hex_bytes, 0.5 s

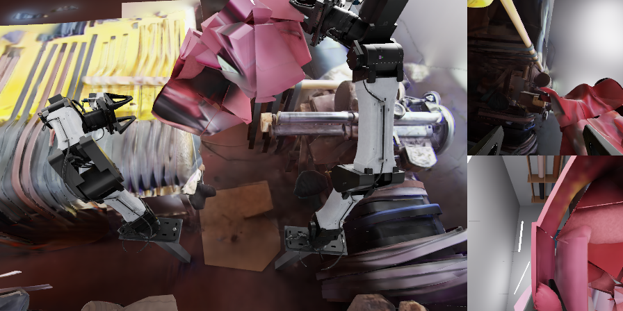R 141 310 577, -76 -1 66, 0 100 1, 8. L -336 627 542, 74 24 62, 17 -97 17, 82. Camera 890, 1 86 50, 100 -1 0

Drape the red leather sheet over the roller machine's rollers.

7E58048097FD7F180AFFF8008008008008008001FC
